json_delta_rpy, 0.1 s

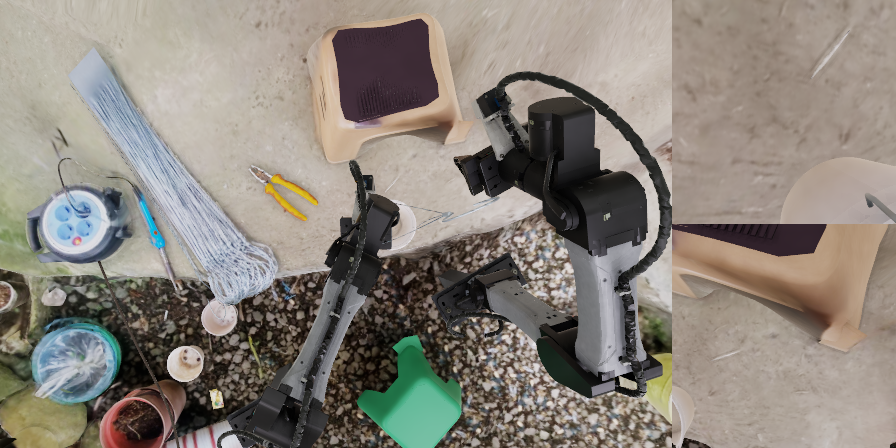R 279 -322 321, 49 -2 -87, -1 -100 1, 83. L 270 -131 99, 21 -35 -91, -51 -83 20, 9. Camera 274 -43 982, 3 -2 -100, -50 -86 0

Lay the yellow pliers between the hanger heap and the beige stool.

{"right": {"position": {"x": 0.1, "y": 0.3, "z": -0.2}}, "left": {"position": {"x": 0.0, "y": -0.6, "z": -3.3}, "rotation": {"roll": 0.0, "pitch": 0.1, "yaw": 0.0}, "grip": 0.00}}
